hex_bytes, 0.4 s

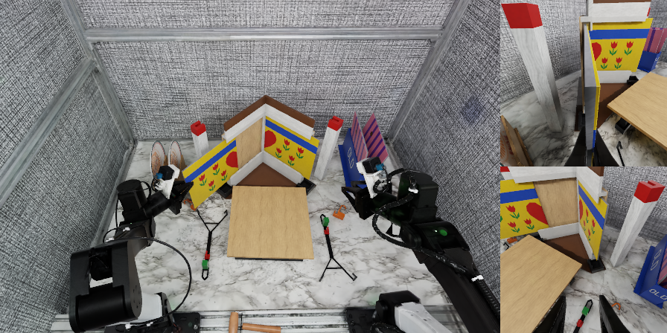R 272 608 441, -47 42 78, 86 1 51, 34. L -194 683 510, 66 18 73, 74 0 -67, 6. Camera 873, 0 76 65, 100 0 0

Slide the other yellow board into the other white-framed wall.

800800800800800800A2F8417F78748027C77FEFFF
